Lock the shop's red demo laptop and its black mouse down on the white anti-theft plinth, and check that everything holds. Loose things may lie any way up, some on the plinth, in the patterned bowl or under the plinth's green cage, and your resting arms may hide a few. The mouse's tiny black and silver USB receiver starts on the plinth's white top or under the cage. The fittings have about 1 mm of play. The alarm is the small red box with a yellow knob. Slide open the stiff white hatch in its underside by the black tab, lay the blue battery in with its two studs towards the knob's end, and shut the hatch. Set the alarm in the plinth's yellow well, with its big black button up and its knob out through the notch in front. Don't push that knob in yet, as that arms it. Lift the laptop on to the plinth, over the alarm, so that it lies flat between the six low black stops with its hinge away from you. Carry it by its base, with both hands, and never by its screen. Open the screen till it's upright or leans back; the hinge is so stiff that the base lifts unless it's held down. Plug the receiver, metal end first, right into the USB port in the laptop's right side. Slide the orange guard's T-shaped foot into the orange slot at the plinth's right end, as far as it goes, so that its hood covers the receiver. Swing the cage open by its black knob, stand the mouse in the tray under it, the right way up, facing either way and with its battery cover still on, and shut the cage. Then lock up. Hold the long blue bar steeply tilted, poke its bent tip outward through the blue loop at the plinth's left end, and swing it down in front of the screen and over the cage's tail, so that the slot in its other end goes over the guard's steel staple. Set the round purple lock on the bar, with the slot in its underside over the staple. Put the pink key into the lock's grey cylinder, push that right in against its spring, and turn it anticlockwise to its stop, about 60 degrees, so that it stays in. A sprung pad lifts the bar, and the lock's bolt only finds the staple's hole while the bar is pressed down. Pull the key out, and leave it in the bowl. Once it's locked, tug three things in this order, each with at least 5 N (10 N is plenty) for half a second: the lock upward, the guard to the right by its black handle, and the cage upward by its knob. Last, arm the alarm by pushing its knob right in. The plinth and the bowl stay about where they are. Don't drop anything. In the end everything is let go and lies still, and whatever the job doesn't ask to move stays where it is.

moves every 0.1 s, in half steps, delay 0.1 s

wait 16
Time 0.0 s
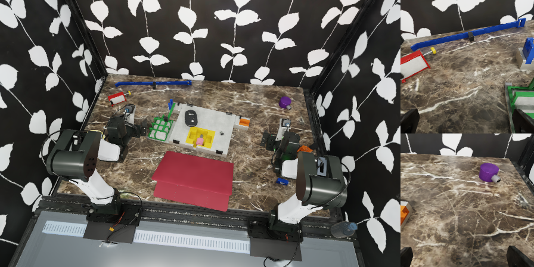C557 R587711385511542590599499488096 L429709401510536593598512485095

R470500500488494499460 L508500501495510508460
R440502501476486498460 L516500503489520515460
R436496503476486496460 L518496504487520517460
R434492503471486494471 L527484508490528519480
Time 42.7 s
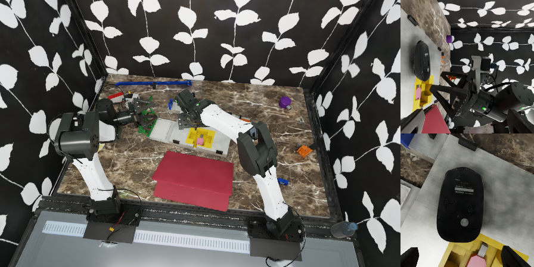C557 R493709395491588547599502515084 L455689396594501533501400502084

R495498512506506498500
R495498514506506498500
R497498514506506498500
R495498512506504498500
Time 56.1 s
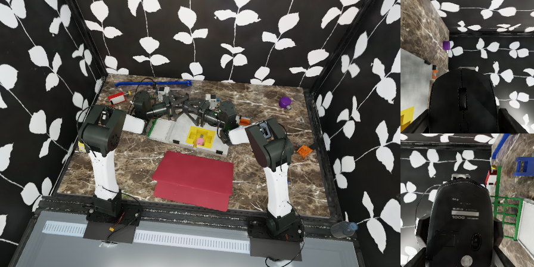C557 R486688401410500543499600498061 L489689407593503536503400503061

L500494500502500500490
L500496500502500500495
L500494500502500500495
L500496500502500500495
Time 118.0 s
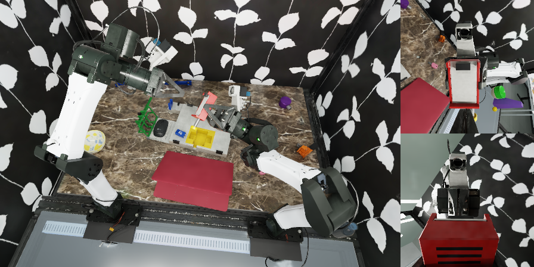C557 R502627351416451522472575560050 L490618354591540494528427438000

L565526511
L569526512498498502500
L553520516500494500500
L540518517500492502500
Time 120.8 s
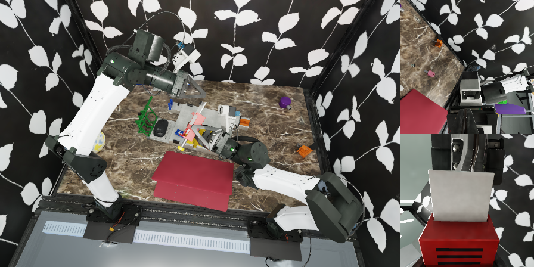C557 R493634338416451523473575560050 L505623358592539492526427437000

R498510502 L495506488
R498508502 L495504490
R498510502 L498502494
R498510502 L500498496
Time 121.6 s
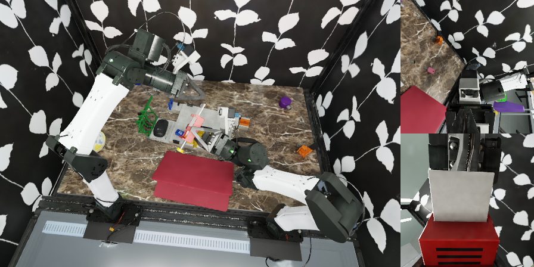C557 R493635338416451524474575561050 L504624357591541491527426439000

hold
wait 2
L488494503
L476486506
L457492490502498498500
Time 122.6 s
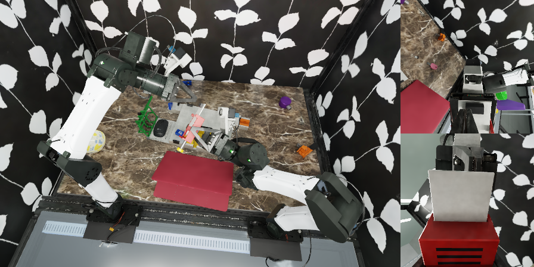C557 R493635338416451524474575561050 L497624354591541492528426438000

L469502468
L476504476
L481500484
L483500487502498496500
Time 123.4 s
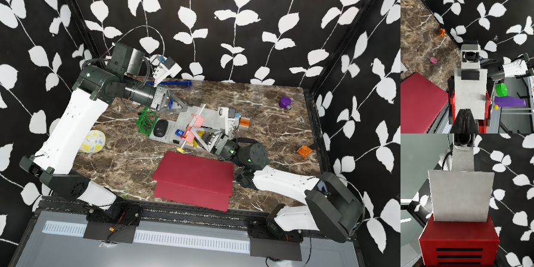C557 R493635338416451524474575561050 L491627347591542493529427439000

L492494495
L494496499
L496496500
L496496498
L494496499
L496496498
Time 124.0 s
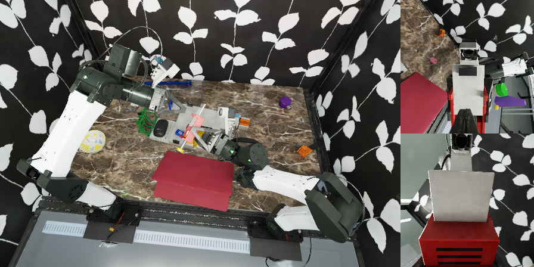C557 R493635338416451524474575561050 L490626347591541493529427438000

L496496498
L500496498
hold
hold
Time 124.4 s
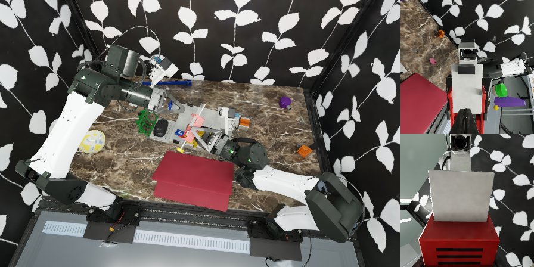C557 R493635338416451524474575561050 L490626347591540494528427438000

hold
L522506502498502500500
L545510506498504500500
L553514508
L553520512494502502500
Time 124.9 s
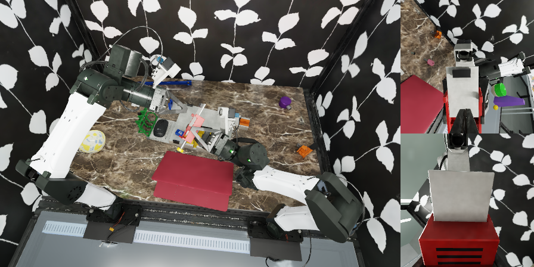C557 R493635338416451524474575561050 L494625345592538490524427436000

L542526519494496504500
L536526517496494504500
L525522516496494504500
L517514515498494504500
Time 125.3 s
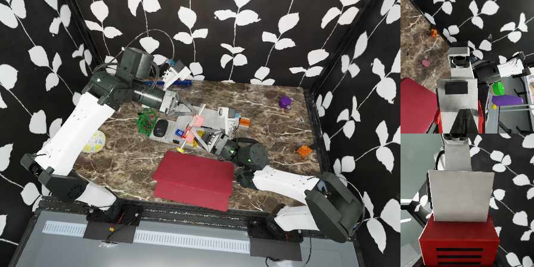C557 R493635338416451524474575561050 L499628346592538488523426437000

L512504521498492504500
L514502527498492504500
L517500531498494504500
L519494533498494504500
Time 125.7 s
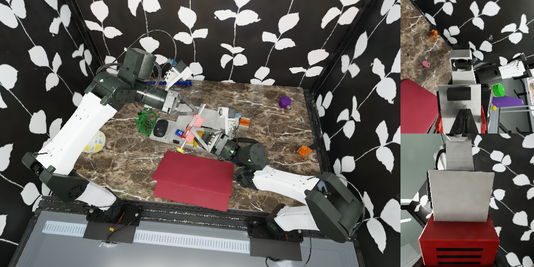C557 R493635338416451524474575561050 L500628347592538489523426437000

L517492533498494504500
L516494529499494506500
L517492531500494504500
R496502494 L517492531502494502500
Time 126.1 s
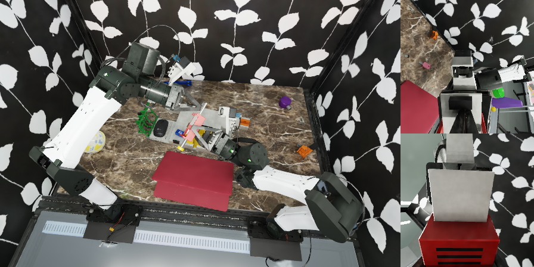C557 R494634339417451527475575561050 L502626350591539489524425439000

R496504494 L514494529502494502500
R496504494 L514492527502496502500
R496504494 L516492529502496502500
R496504494 L514494527504496502500
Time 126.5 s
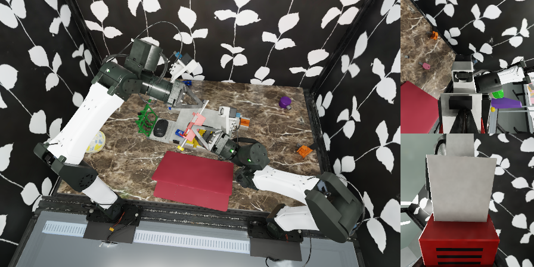C557 R494634339417450526475575561050 L503625351591539488525425439000

R496504494 L514494525504496502500
R496504494 L514494527504496502500
R496504496 L514496527506496500500
R496504498 L512498523506496500500
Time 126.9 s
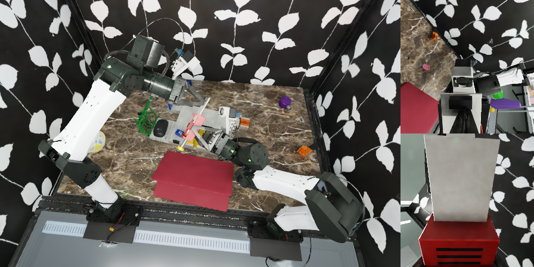C557 R494634338417450526474575561050 L504624353591539488525425439000

R496504498 L510500519504496500500
R496504498 L510500521504496502500
R498502498 L510500519506496500500
L510500519506496500500
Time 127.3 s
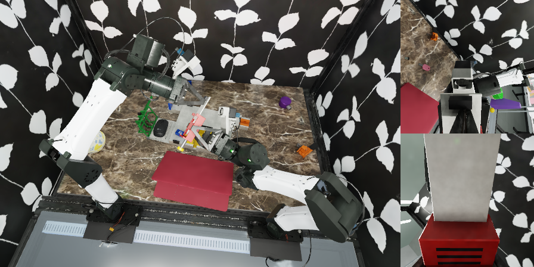C557 R494634338417451525474575561050 L504624353591539488525424439000

L507502517504496500500
L507502517504496502500
L507504515
L505502514
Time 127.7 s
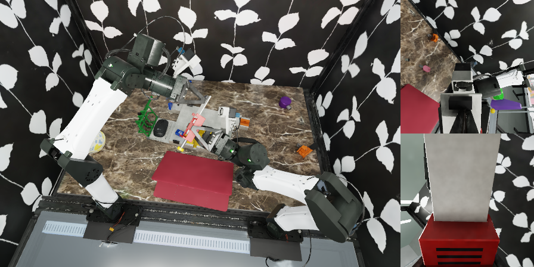C557 R494634339417450526474575561050 L504624354591539488525425439000

R496502496 L503502510
R496502494 L503500508
R496502494 L502500506
R498502494 L502500506
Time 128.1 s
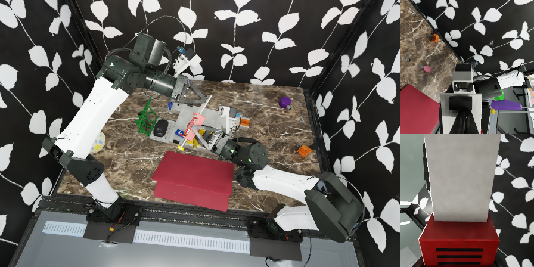C557 R494634339417451527475575561050 L505624354591540489525425439000

R498502494 L500500506
R498502494 L500500506
R498502494 L500500504
R498502494 L500500504
R498502494 L500500504
R498502494 L500500504
R498502494 L500500504
R498502494 L500500504
R498502494 L500498504
R498502494 L470496506500494502540
R498502494 L441492511498490504540
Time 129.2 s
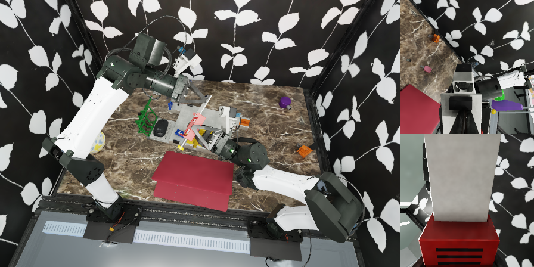C557 R494634339418450527475575561050 L504625355591541491527426439014

R496504496 L430488508498490502531
R500502506 L443508493491486509506
R517490531497518506490 L461544471479482516500
R521484534497520510490 L471566464472474520500
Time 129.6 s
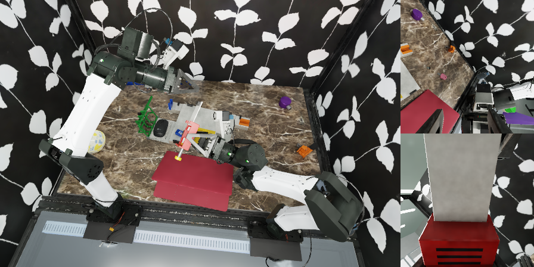C557 R490637333412455516472575560050 L497626364590544505538429440044

R521482534497520510490 L473568470470466521500
R521482530497518510490 L476562480472462520500
R516484521499516510490 L477564488472460520500
R511486513499510508490 L477570490470458523500
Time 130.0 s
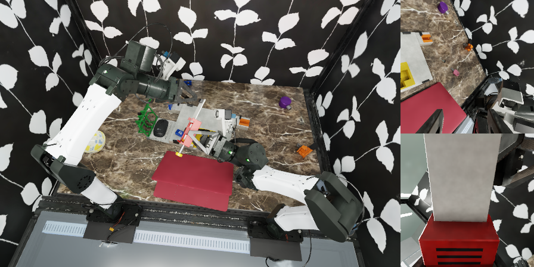C557 R492636337414454522474576560050 L495637366582554518556430455044

R508488505500506506490 L477576488470456523500
R504492502 L475576488470456523500
R502496498 L471574486472454522500
R500496498 L469572489472454522500
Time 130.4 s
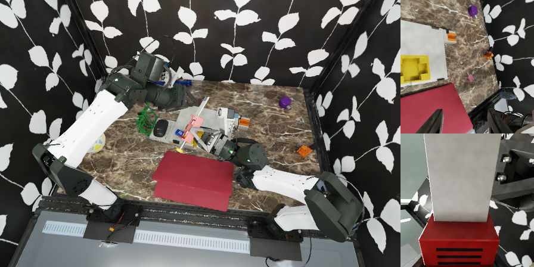C557 R493635338416452525475575561050 L494649370569565531572435476044

R500498496 L469576489472454522500
L467578489470454523500
L467586491470454525500
L469594491468454527500
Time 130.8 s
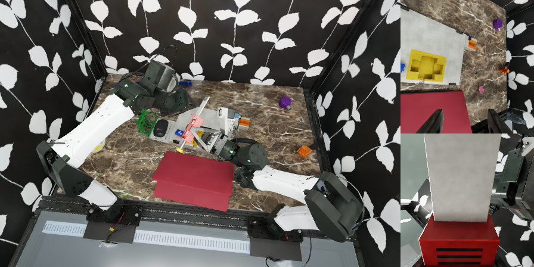C557 R493635338416451525474575561050 L493657374556572541580440497044

L471604490466454529500
L469604489464454529500
L465602487464452529500
L460600483464452529500
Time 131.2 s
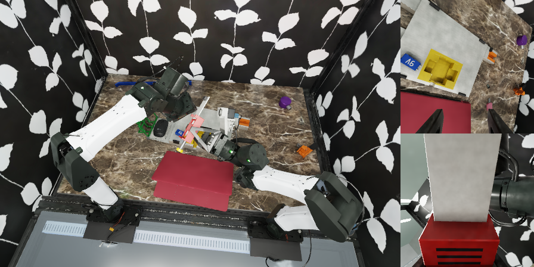C557 R493635338416451525474575561050 L493669379538580546583449521044

L458598481464452531500
L456594480464452531500
L456588480466452531500
L456582478466452531500
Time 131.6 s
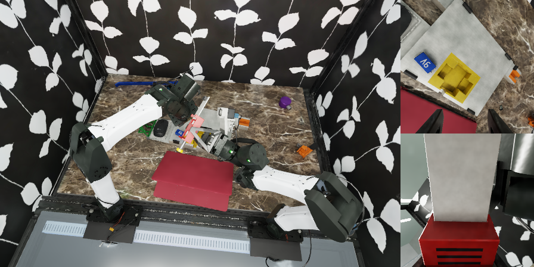C557 R493635338416451524474575561050 L492683383518588544580461545044

L454578476466452531500
L452578474467450533500
L448578472465450533500
L449556462468464529500
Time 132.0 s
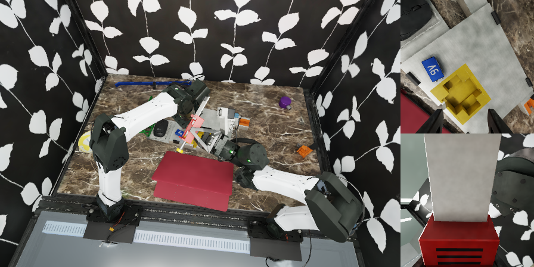C557 R493635337416451524474575561050 L491694388500592540570471565044

L448548458468466527500
L446540456470468527500
L451540460470468527500
L450536452470478525500
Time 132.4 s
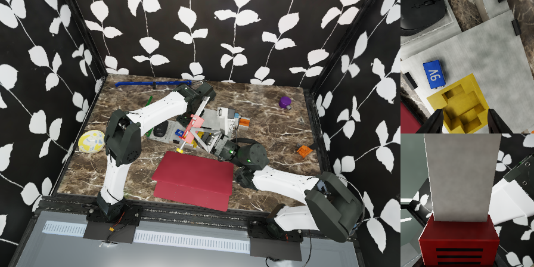C557 R493635337416451524474575561050 L491701391490593535561478576044

L448532448470480525500
L448522450472482524500
L450518454472482522500
L448520452472482524500
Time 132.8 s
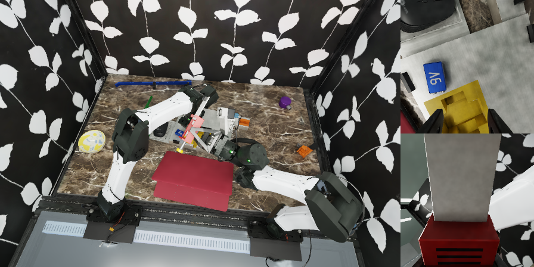C557 R493635337416451524474575561050 L491705391485594532555481581044

L446522450470484525500
L448518450470484525500
L448518450470484523500
L448512448472486522500
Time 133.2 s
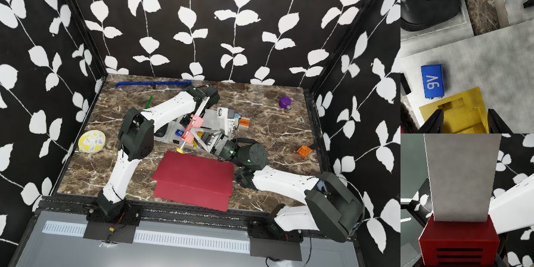C557 R493635338416452524474575561050 L490709393480594529550485585044

L449506444472490520500
L451500442474494520500
L453498444473496518500
L453498444473496518500
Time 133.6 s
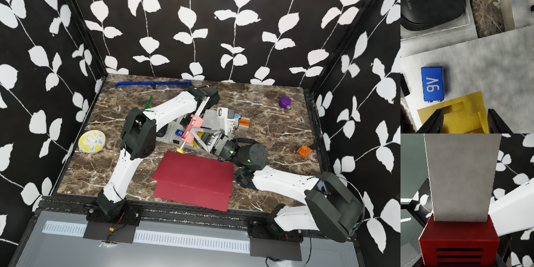C557 R493635338416452524474575561050 L490710393478594527548486586044

L453498444473496518500
L455498445475498518500
L462498451477498516500
L466498457479500514500
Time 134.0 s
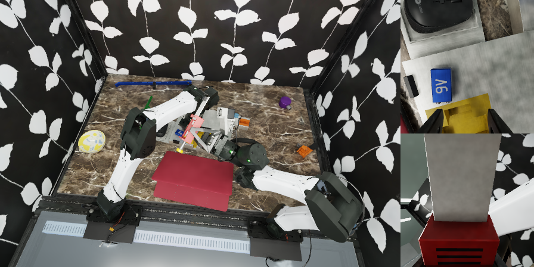C557 R493635338416452524474575561050 L487710390475594523548491588044

L473498462483500511500
L478496472487500509500
L482496479491500507500
L489496485494500504500
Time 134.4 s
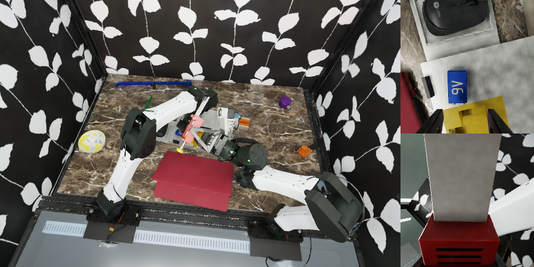C557 R493635338416452524474575561050 L485710387471594517548498588044

L493496493
L498498496
hold
hold
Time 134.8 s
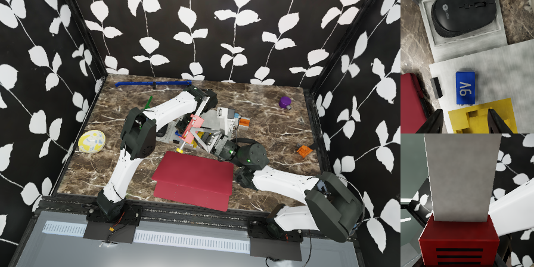C557 R493635338416452524474575561050 L484710386470594516548501588044

L502496502
L502494504
L502494504
L502494504
L502494504
L502494504
L502496504
L502496504
L502498502
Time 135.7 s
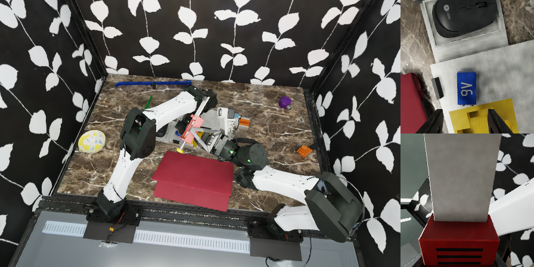C557 R493635338416452524474575561050 L484710385470594516547501588044

hold
hold
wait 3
L494514502
L490526505498498500500
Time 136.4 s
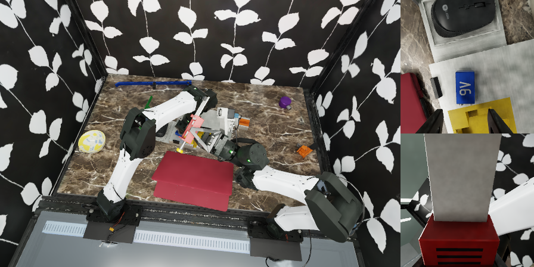C557 R493635338416452524474575561050 L484710386470594516547499588044

L488530505
L489530507
L491530507
L492528505
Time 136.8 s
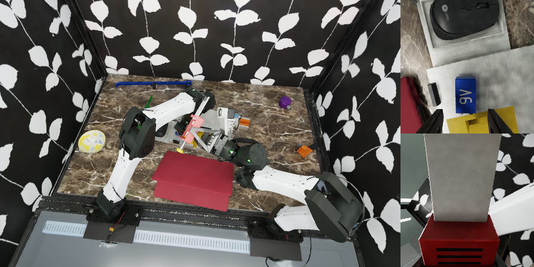C557 R493635338416452524474575561050 L482714386470594516546500589045

L492524505
L492522505
L492522505
L494520504
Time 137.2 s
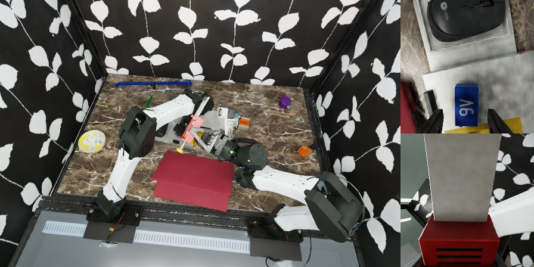C557 R493635338416452524474575561050 L481717387470594515545500589045

L496514502
L496508502
L498504502
L496504500
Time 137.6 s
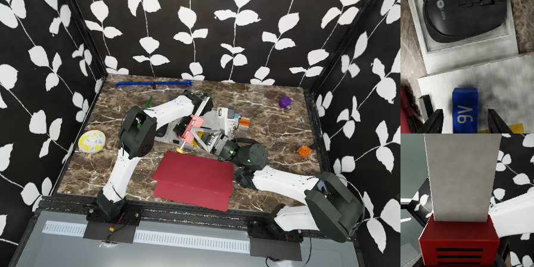C557 R493635338416452524474575561050 L481718387470594516545499589045

L496504498
L496504498
hold
hold
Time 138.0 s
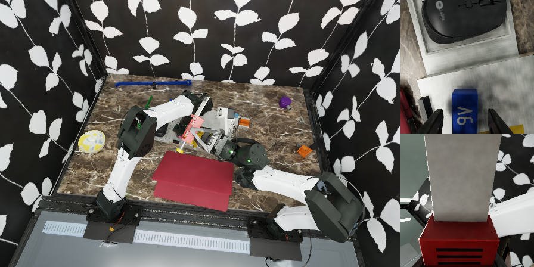C557 R493635338416452524474575561050 L480719387470594516546500589045

hold
hold
hold
L500500498498498500460
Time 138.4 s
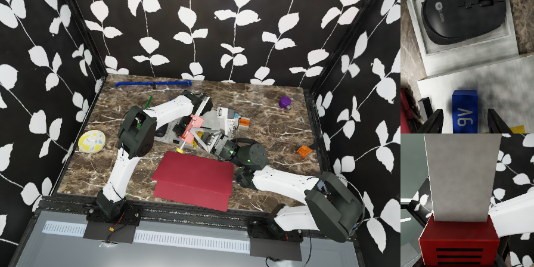C557 R493635338416452524474575561050 L480719387470594516547500588045

L500500500498498500460
L500500500498498500476
L500500500500498500477
L500500500500498500477
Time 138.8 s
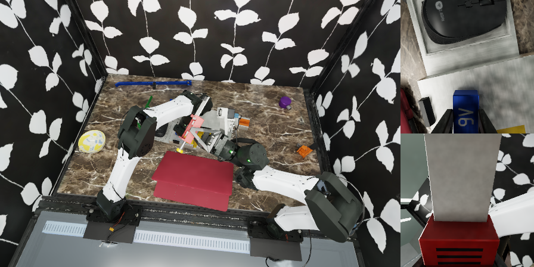C557 R493635338416452524474575561050 L480719387470594515546500589024

L502454496500504498490
L503408492502508498490
L504370482507522491490
L502346470511534487490
L496344456513544485490
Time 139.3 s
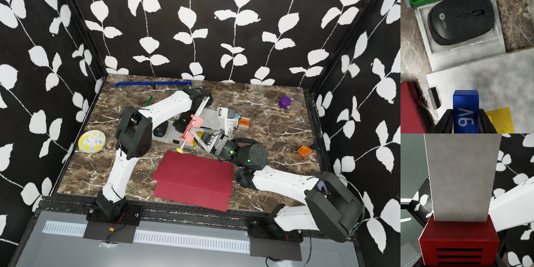C557 R493635338416452524474575561050 L481704387476595520551495586024

L500358450511550487490
L502386450509554489490
L506408453507556491490
L508420455509556491490
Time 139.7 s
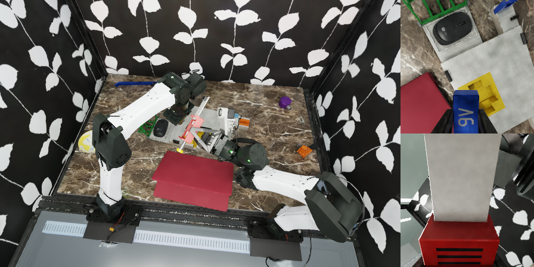C557 R493635338416452524474575561050 L480680380491594532568482571024

L510422457511556489490
L513424459513556487490
L515424461515556485490
L515430463515556483490
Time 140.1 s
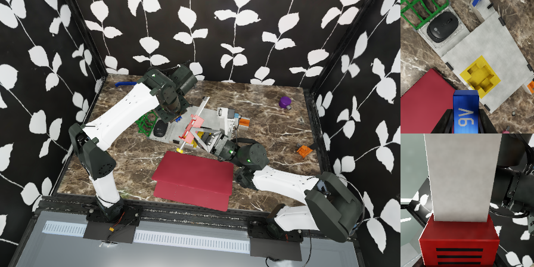C557 R493635338416452524474575561050 L479666373507592538581473551024

L517434464515558483490
L519434466516558481490
L523434468518558480490
L524432470518556478490
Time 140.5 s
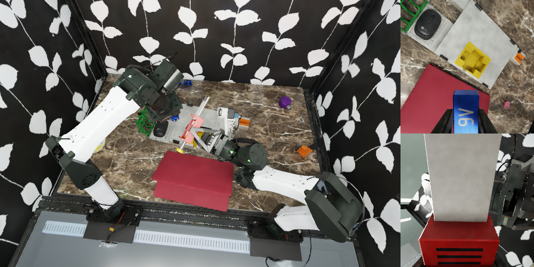C557 R493635338416452524474575561050 L478655366525589539589463527024

L524430472520556478490
L526426474520556476490
L526418472522556476490
L525414468524558474490
